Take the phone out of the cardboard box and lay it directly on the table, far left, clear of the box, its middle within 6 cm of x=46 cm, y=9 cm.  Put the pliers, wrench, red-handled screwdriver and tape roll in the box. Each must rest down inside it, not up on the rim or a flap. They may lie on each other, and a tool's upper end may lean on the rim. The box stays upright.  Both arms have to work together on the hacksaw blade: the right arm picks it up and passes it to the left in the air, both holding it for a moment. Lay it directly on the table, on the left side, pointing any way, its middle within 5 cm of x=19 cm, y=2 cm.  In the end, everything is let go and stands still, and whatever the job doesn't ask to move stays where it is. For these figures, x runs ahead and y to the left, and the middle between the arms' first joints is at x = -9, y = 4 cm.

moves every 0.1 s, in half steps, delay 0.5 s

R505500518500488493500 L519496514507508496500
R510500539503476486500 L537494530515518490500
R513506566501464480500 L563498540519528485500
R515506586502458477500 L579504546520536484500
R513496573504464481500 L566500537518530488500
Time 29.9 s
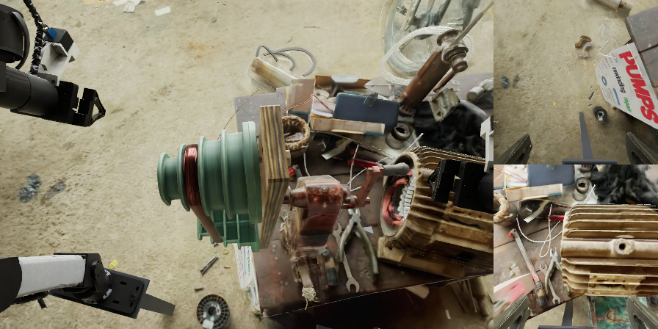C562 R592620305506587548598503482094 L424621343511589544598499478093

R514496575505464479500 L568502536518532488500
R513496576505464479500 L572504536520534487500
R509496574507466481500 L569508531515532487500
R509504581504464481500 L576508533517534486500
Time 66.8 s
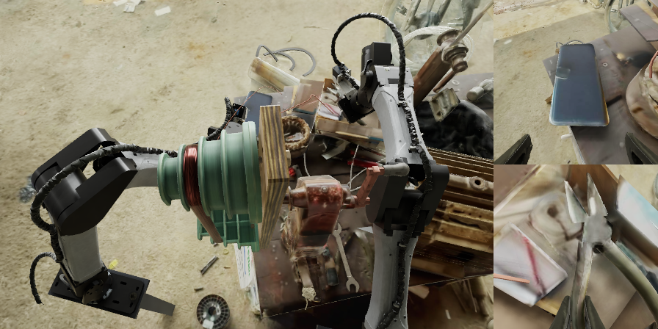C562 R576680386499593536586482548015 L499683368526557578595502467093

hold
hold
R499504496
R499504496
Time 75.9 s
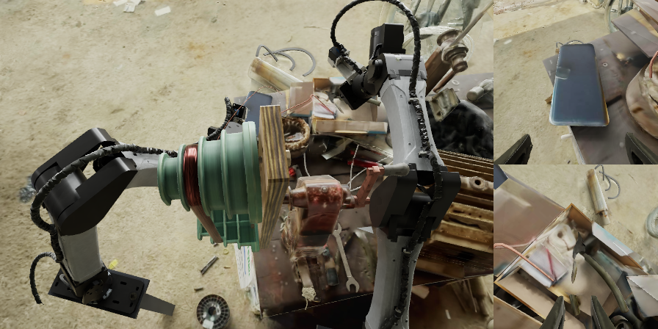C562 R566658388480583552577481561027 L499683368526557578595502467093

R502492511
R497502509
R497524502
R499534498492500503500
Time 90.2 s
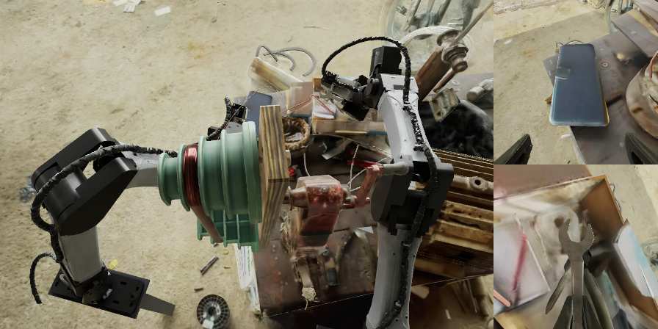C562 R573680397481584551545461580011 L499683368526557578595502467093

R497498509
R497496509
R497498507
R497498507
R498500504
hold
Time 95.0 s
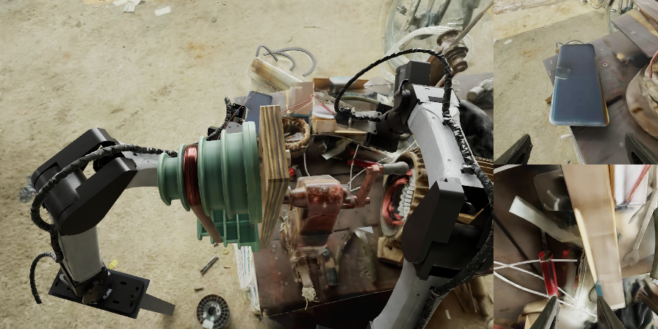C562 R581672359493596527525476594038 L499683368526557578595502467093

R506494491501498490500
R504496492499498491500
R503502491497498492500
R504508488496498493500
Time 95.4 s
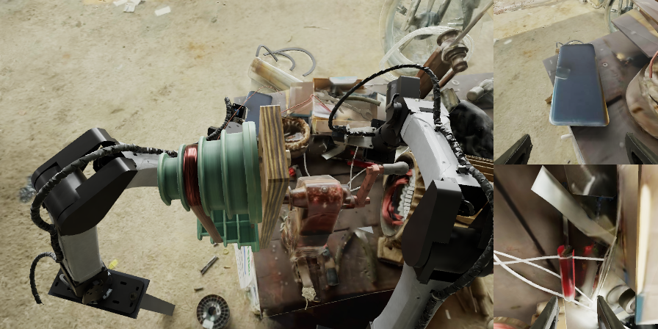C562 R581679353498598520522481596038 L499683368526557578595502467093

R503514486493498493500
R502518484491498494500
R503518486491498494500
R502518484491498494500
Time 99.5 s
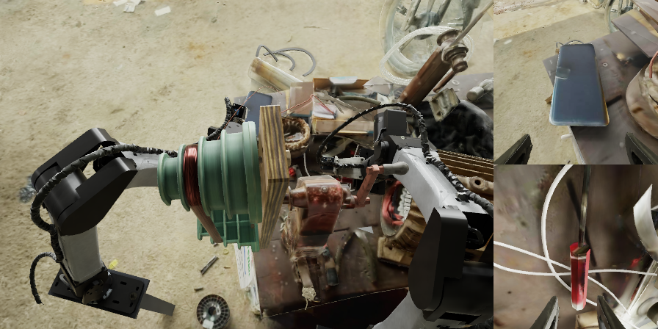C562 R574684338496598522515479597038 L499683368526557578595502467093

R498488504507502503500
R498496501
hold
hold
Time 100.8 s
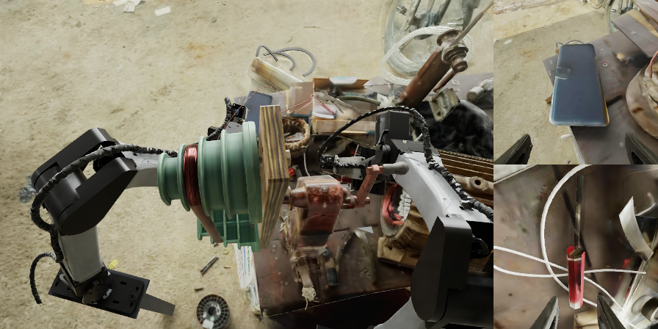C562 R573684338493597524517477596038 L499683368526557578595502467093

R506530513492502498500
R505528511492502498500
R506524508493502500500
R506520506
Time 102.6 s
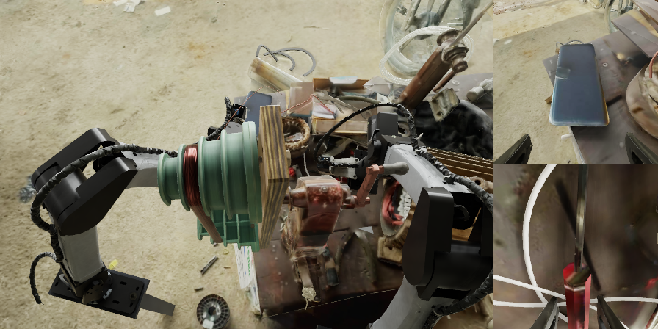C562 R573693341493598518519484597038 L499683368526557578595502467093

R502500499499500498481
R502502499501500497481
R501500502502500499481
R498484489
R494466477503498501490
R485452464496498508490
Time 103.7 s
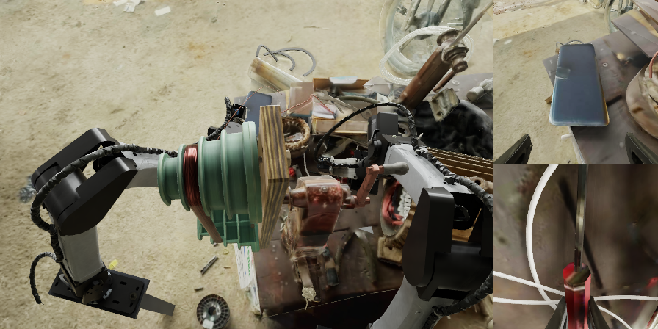C562 R573691339493598516519485597020 L499683368526557578595502467093

R514406596526510517490
R518432594521510517490
R521456585516512513490
R522464579517514510490
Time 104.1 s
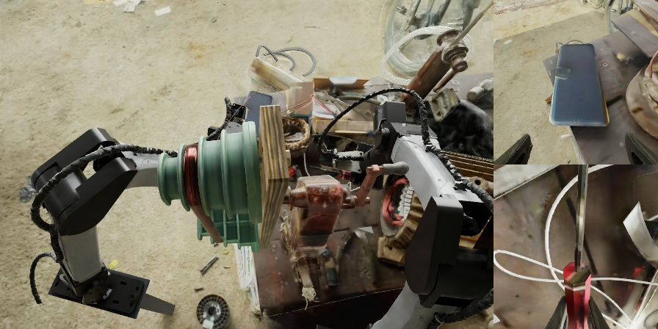C562 R572677344488597520519483597020 L499683368526557578595502467093

R523468574517514508490
R513476552512510507490
R521482556511514502490
R528488563513520498490
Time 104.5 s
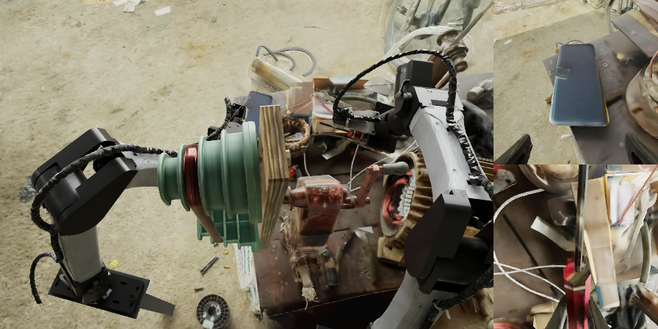C562 R577663362485592535525469592020 L499683368526557578595502467093

R536490572514524493490
R530498581515526487490
R523498591519526482490
R515498572516522484490
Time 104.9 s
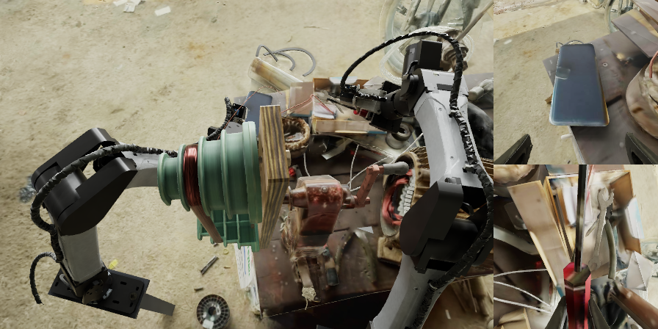C562 R580659372486590542531463588020 L499683368526557578595502467093

R489520558508514487490
R472538548503506491490
R471538539503502493490
R480550523498502497490
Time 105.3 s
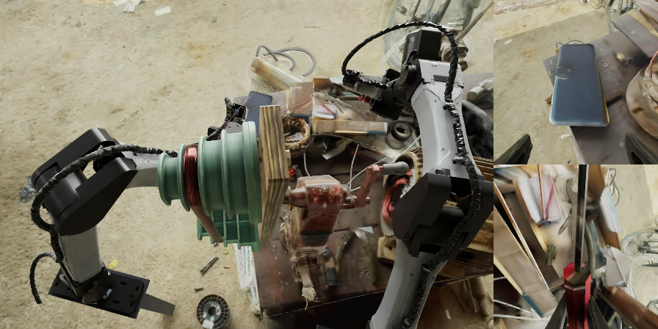C562 R586660384497587549538456581020 L499683368526557578595502467093

R492544517497502499490
R500538517
R502532518500502500490
R501524516
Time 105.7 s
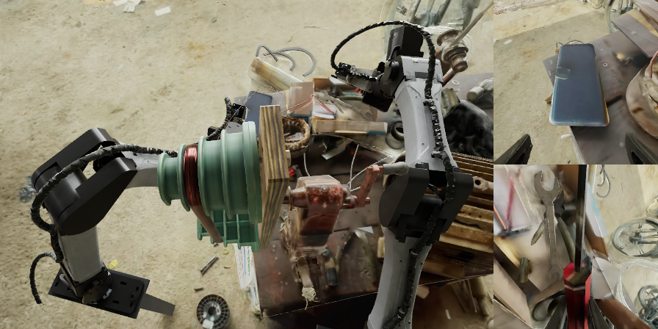C562 R583666391504587549538453580020 L499683368526557578595502467093

R501522516
R499520510503502501490
R499516513503502501490
R499518513
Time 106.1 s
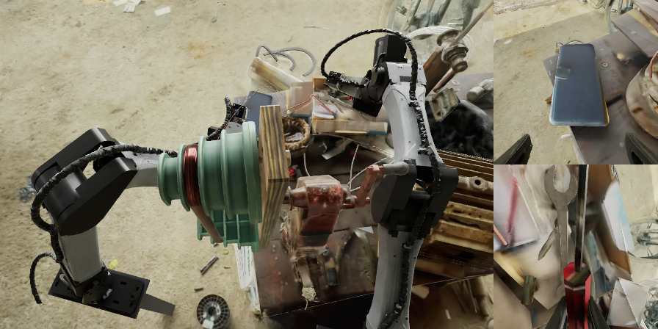C562 R582673391504589545538457582020 L499683368526557578595502467093

R500518514503502501490
R500518514
R500512514
R500504514
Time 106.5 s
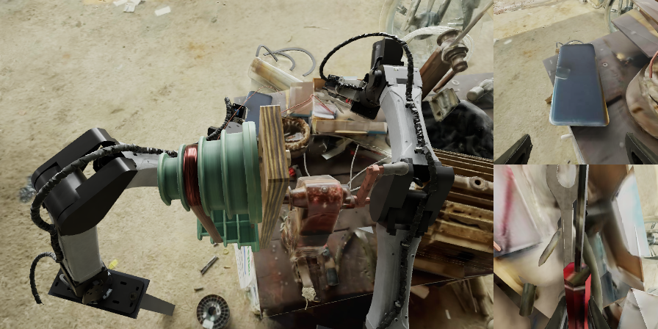C562 R582676392504590544538458582020 L499683368526557578595502467093

R500500514
R500500514
R499502513
R499502510
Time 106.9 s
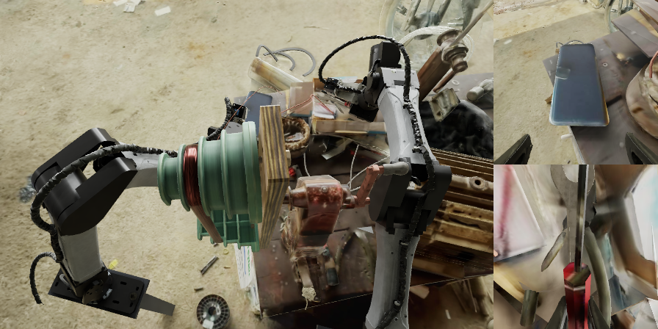C562 R582680392504591542539460583020 L499683368526557578595502467093

R499504506
hold
hold
hold
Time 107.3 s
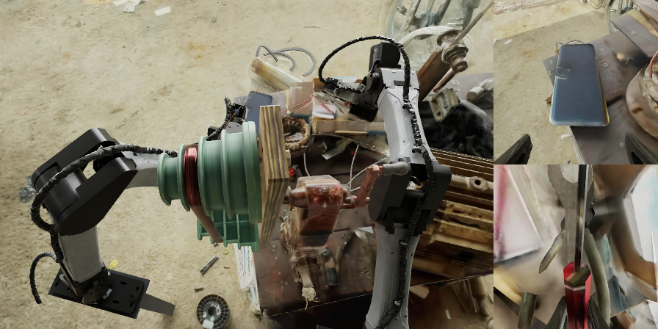C562 R582679393504590544539458582020 L499683368526557578595502467093

hold
hold
hold
hold
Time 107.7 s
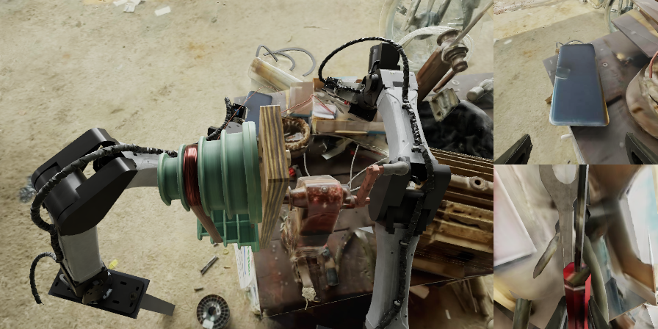C562 R582680393504589545539457581020 L499683368526557578595502467093

hold
R498498501497500499515
R500498500497500499515
R498498501498500501513
R498506494
R497508492
R498508494
R499492496500500500500 L492512491488494496500
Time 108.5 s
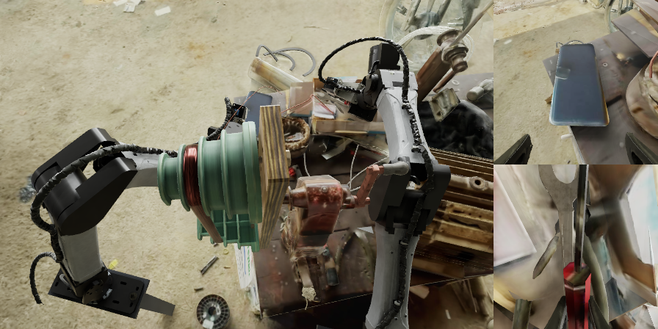C562 R582679394505589546539456581034 L499683368526557578595502467093

R498478497503500501500 L485524481477488494500
R493450493507498503500 L486520476470482491500
R487418492513496505500 L490508475469480487500
R486400493516496506500 L498492482474482486500
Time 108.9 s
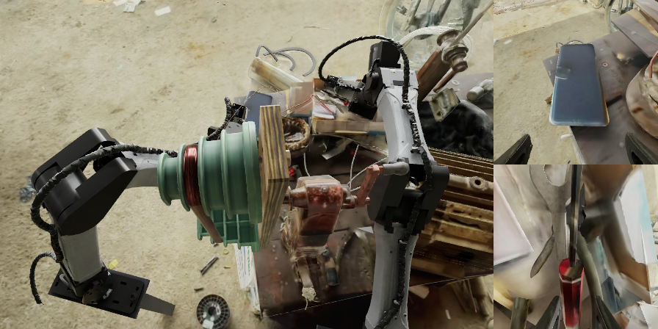C562 R582679394504589545539457581034 L499683368526557578595502467093

R472374495522494522500 L499482481474482483460
R461364495523490535500 L501474480475480481460
R478376474517496547500 L502466477473476477472
R499388455510502551500 L503462476472474476492
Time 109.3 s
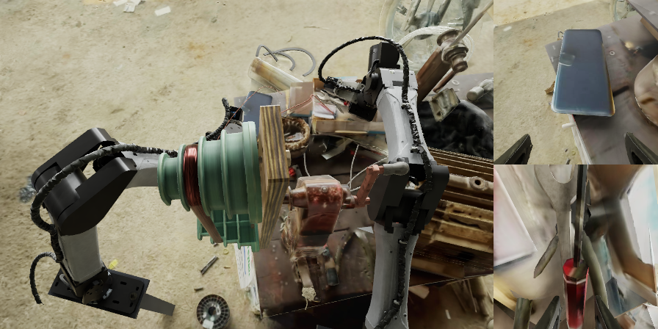C562 R582680392504590543540459582034 L496687366521565573597497474093

R513396433505512547500 L505466475471474479495
R517406418499518542500 L504470473471476481500
R505418425499518534500 L501476473473478485500
R488422429499516527500 L500480471474480486500
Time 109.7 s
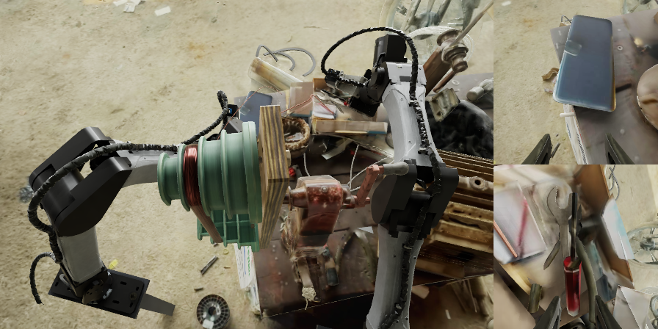C562 R576669391492588548542460581034 L497685364519571567598488485050

R482432423497516524500 L500480471477480487500
R478436414494518523500 L503476472477480487500
R484444436498514518500 L502478477482486491500
R482444437500514514500 L503478479482486491500
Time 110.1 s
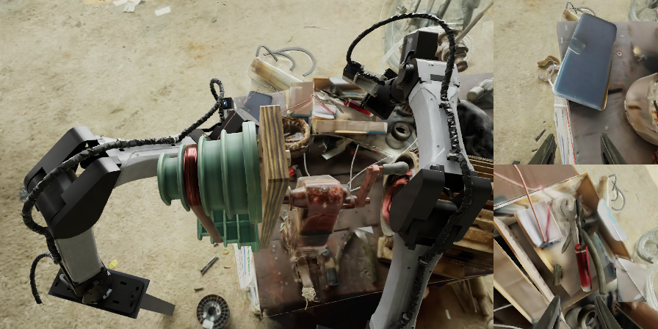C562 R581660380479586546557472577034 L498681362518577561597478500045

R480450431498516516500 L502480477480484492500
R478454414496518515500 L503478476479482490500
R484450436501514512500 L503484479483486492500
R481450436503516512500 L500492476479486495500
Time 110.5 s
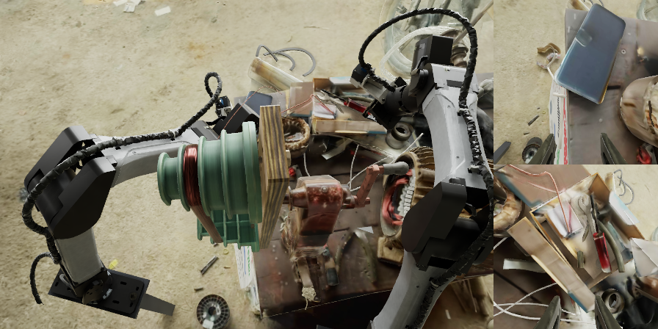C562 R578655368475587543565482574034 L499679360517582555596473511045

R479460430501518512500 L501494473478484496500
R474468414497520514500 L504490473477482494500
R479462440502516511500 L503500476481486496500
R479464440504516509500 L498510472477484498500
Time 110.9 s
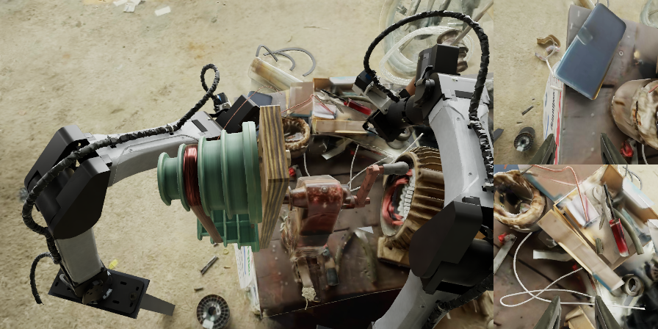C562 R575652357474588540572490569034 L500675359517584551593468520045

R479472432501518509500 L497514471473484499500
R475482416498520511500 L502506470472482497500
R480476439503516508500 L501506473477486498500
R485480438503518508500 L498506472476484500500
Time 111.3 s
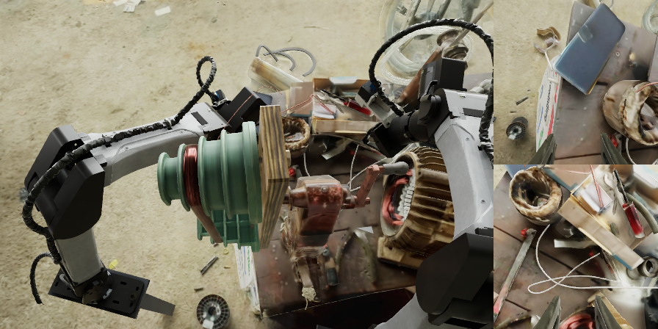C562 R572649345473588539578496562034 L502671357518586547589465529045

R486490432501520509500 L499508469474484501500
R485500416498522508500 L502506470471482500500
R490492442503518505500 L498508472477486501500
R492494445505518504500 L496510469475484502500
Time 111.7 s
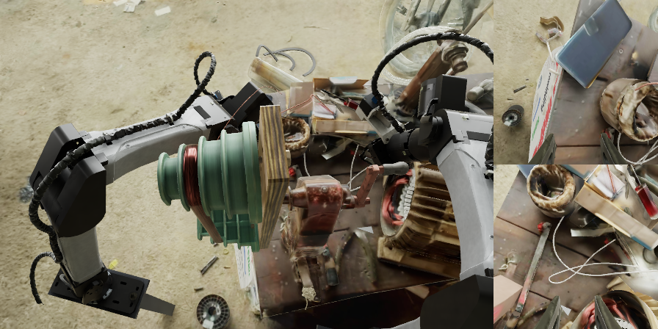C562 R569648334473588538583502555034 L503670355518589541585465539045

R493506440503522505500 L497510466472484502500
R492520423499524506500 L499504467471482500500
R495508446502520503500 L497506471475486502500
R496510452505522504500 L495508467475484502500
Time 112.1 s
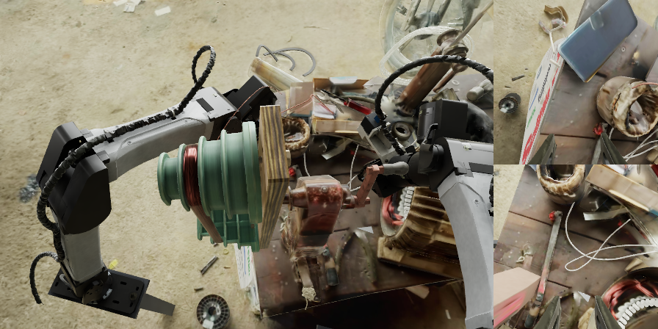C562 R566650322473589537588507547034 L504668354518592536581465548045

R498520446502524503500 L497508466472482502500
R496534430501528504500 L498506465469480501500
R498518451504522502500 L496508469473486503500
R497520456506524501500 L496506469473486503500
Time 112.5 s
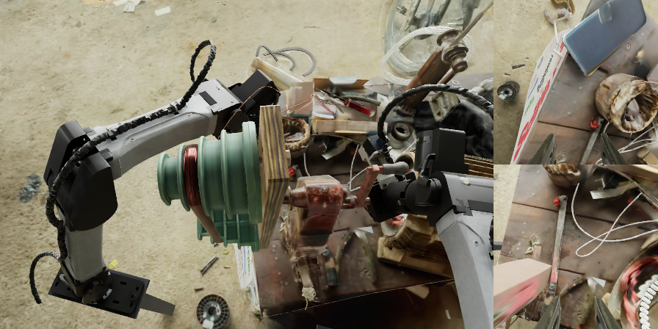C562 R565653311474589537592511537034 L505666352518594530576468557045

R494530456506526501500 L495506472473484503500
R491544441504528502500 L499502474472482502500
R495530457507524503500 L495506475476486504500
R492530470509518503500 L495506475478488503500
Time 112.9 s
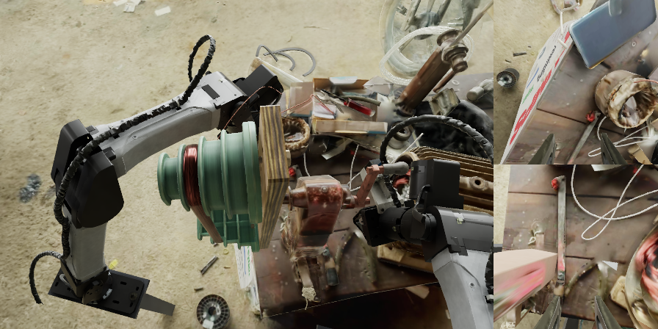C562 R564658300477590537596514526034 L507664350519595523570470565045

R485536474509514503500 L496506476479488505500
R479546468508510502500 L499504481479488502500
R480538475511510502500 L500506483481490503500
R493518493513508501500 L494512480482492505500
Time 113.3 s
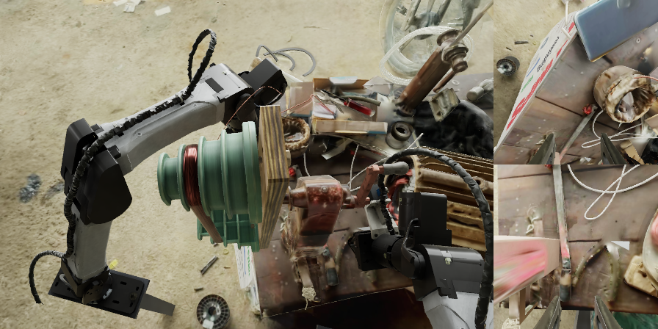C562 R561665290480590538598516515034 L509662349520596518565473571045

R497516502510508501500 L492512481483492507500
R498516508509506499500 L489512481484494506500
R496522505504502499500 L492510484484494506500
R499520506 L492512484486494505500
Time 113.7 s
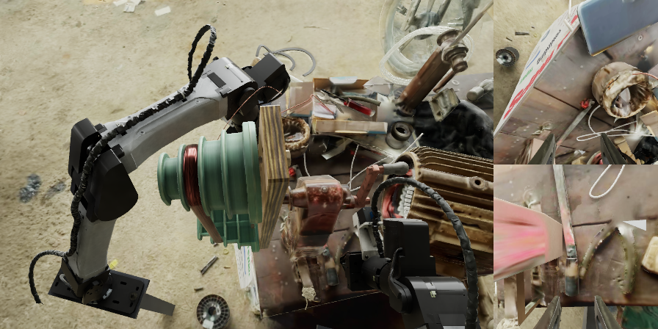C562 R557673283479590538598518512034 L511660348521597514561475575045

R499514510506502498500 L491512487486494505500
R498512508506500498500 L490514485486494505500
R498512508506500498500 L491512487487496506500
R498514508506500498500 L491512487487496506500
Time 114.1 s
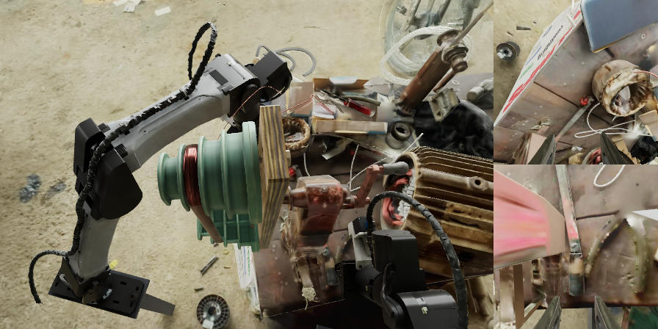C562 R556676281479590539598518510034 L512659348522597512559477577045

R500512507506500498500 L491512490487496506500
R499506510509500499500 L488514486487496506500
R502500511509502499500 L487516487487496506500
R501498512509502499500 L487516487488496508500
